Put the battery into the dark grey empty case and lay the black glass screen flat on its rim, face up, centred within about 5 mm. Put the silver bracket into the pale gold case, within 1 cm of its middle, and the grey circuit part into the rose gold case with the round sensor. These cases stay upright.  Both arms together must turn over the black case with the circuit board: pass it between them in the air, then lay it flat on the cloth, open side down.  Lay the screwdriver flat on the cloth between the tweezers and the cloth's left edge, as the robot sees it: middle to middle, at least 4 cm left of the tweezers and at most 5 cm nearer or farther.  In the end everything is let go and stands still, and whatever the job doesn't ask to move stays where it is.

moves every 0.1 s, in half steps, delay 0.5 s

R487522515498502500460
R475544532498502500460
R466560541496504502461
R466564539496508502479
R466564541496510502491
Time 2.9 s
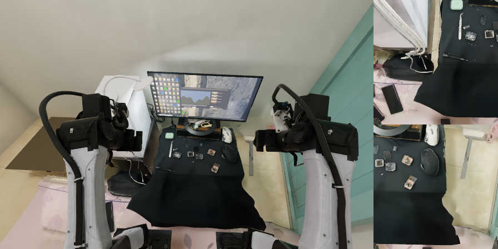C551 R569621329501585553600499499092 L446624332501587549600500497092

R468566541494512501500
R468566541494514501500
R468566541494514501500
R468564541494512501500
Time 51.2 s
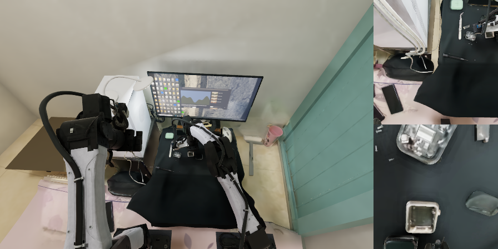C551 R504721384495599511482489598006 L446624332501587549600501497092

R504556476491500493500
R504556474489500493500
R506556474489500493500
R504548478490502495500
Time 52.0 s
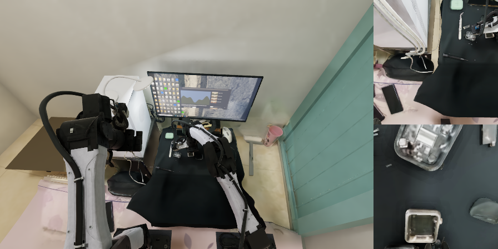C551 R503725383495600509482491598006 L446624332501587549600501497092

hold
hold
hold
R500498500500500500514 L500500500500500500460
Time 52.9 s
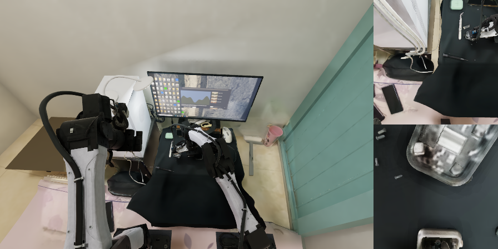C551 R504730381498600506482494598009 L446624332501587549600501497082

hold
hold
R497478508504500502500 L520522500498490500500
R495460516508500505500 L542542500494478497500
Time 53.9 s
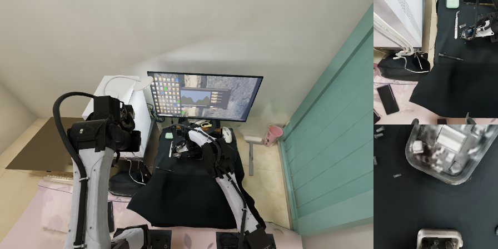C551 R504730380498600506482494598012 L453630333501588547600499499033

R485364537521500510500 L517568508492452499500
R485380533519500510500 L511556507494462501500
R491396527517510512500 L511564507494462501500
R501410516513522513500 L513570511494458501500
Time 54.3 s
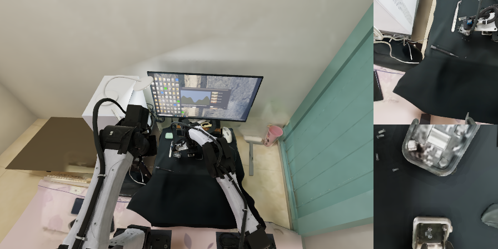C551 R503726382497600508483491598012 L461639333496590543599498514033

R507418507511528515500 L513576509492460501500
R527424494509532517500 L511582511490458501500
R537428487508536519500 L511584511492456501500
R543434488506534519500 L509578511492458501500
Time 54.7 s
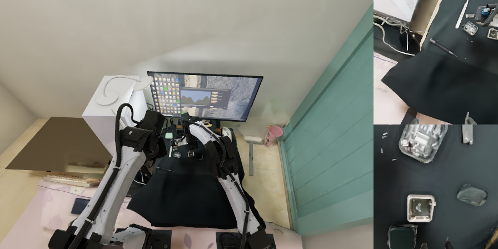C551 R502714384495599513483486598012 L465648334490592538595498531033

R543454488503530514500 L505582511490458501500
R539478486499526512500 L503584512492456501500
R534492483497520510500 L503580510492460503500
R536498481497520510500 L501584508490460503500
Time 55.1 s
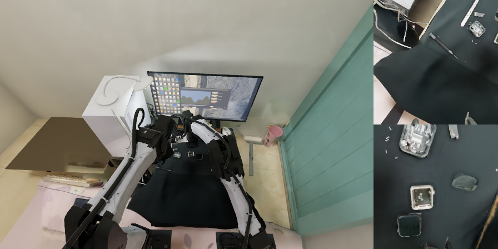C551 R504706381493598516495483598012 L469659336485593532588498547033

R536494483499520512500 L499584512492458501500
R533486489501520512500 L497578510492460503500
R543470486503522512500 L495576506492462503500
R554456481507526515500 L495574510492462501500
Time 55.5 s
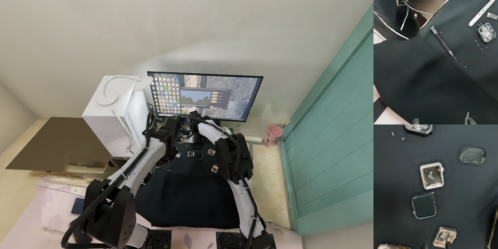C551 R513705375493599514511487599012 L471674340481596523576500565033

R564446478509528515500 L495576514492460499500
R568444478509530515500 L497574514492460499500
R567450474509530515500 L496568522494458497500
R565456472507528515500 L497564528496458498500
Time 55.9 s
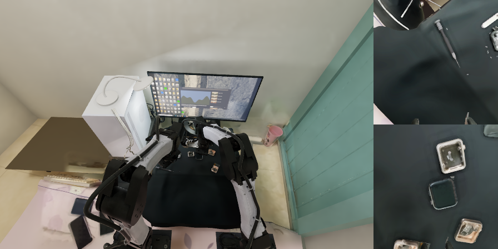C551 R520710370494599510520491598012 L473686342478596515564503577033

R567460470507526515500 L497562528496458496500
R567460472507526515500 L498564526496458496500
R567462472509526515500 L498562524496458496500
R567464472509526513500 L498542518498468498500
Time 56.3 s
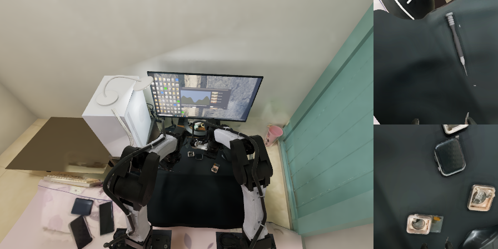C551 R532705363492599512535491593012 L473698343475597504550509586033

R567466472509526513500 L499522512500478498500
R567466472509526513500 L499506512502488498500
R567470472509526513500 L497504512502492498500
R567470472509526513500 L495506508500492500500
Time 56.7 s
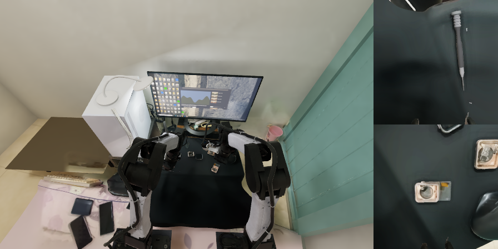C551 R544702355490599513549494587012 L473709347477597497534511593033

R560472475509524513500 L495506508500492500500
R543476486509516511500 L495506506
R533478489509514511500 L498504502
R529482491507512509500
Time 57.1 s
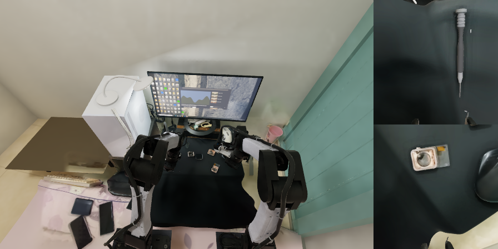C551 R556700347489598515562495579012 L473711347478597495528511595033

R529480491509512509500
R527480494509510507500
R520480496509508507500
R518482500507506507500
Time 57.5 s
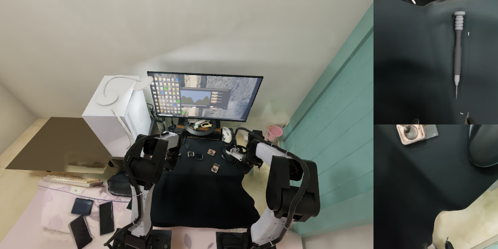C551 R565698342488598516570497571012 L473711348478597495525511596033

R516482501507504507500
R516482501508504505500
R514482499508504505500
R512484497508504505500
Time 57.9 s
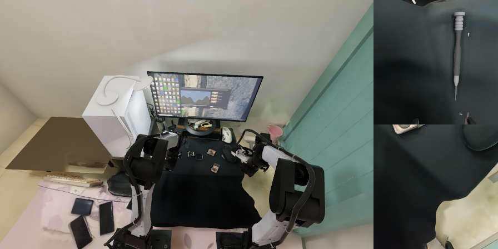C551 R570698339487598517576499565012 L473711349478597495525511596033

R508484501508502505500
R504484504508500505500
R501484506508498505500
R501484506508498505500
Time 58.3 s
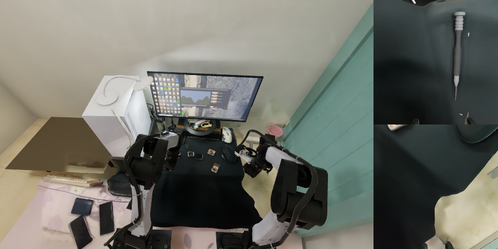C551 R573698338486597518579499562012 L473711349478597495525511596033

R503484506508498503500
R501484506508498503500
R501486506506498503500
R500492504
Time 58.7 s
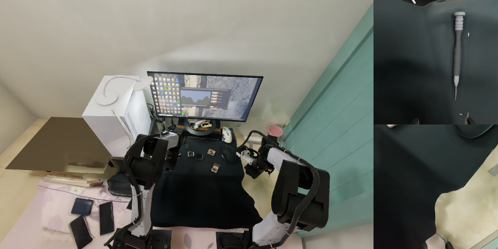C551 R573698337486597518579500561012 L473711349478597495525511596033

R500496502
R500496502
R502496502
R502498502
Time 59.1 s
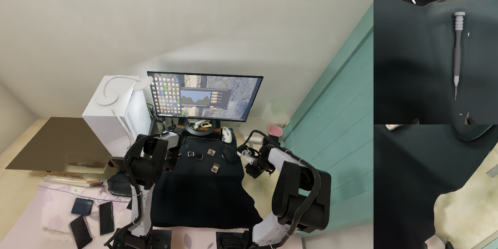C551 R574696337485597520579499561012 L473711349478597495525511596033

R502498504
R502498502
hold
R502498502
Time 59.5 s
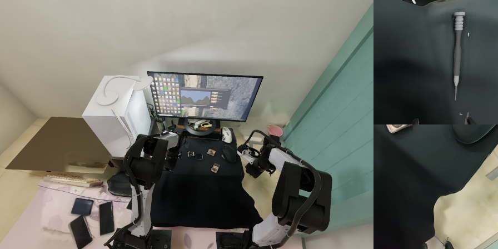C551 R574696338484596522579499561012 L473711349478597495525511596033

R502498504
R502498504
R502498502
R502498502
R502498502
R502498502
R502498502
R502498502
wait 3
L487504515
L473510532
L461522533494502501500
L455530526490504503500
L465540513488504505500
L473546506489506505500
L482544502494504503500
L488540505
L489534505
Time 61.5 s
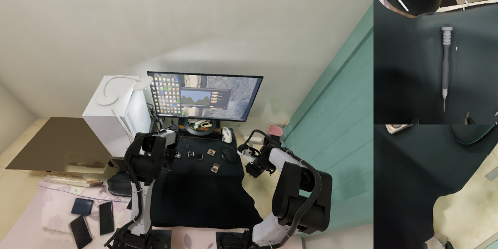C551 R574696338484596522579499561012 L469714354478597494523511597033

L492528501
L492520497
L491518491498502504500
L489520487496502504500
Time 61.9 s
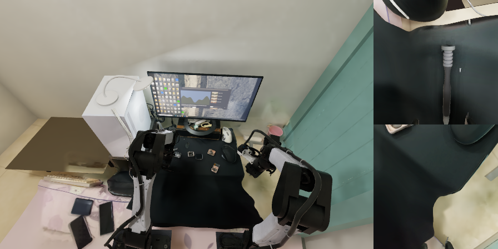C551 R574696338484596522579499561012 L465722354477597488524518596033

L487522485493502505500
L488520483495502506500
L489518485496502504500
L489516485496502504500
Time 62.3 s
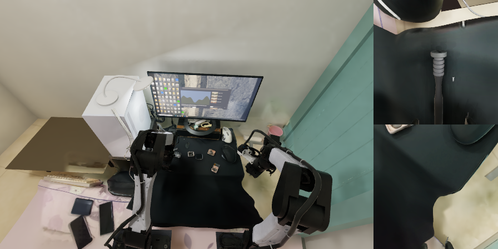C551 R574696338484596522579499561012 L465726356478597489524516596033

L488514481493502505500
L488512483493500505500
L489508485496500504500
L491506489
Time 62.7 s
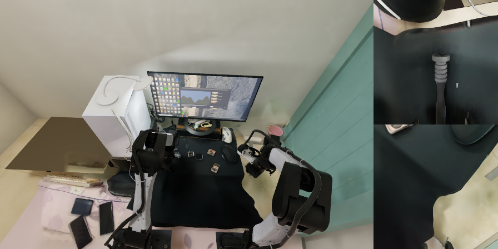C551 R574696338484596522579499561012 L465728355478597488525517595033

L491504489
L491504489
L491504489
L491504489
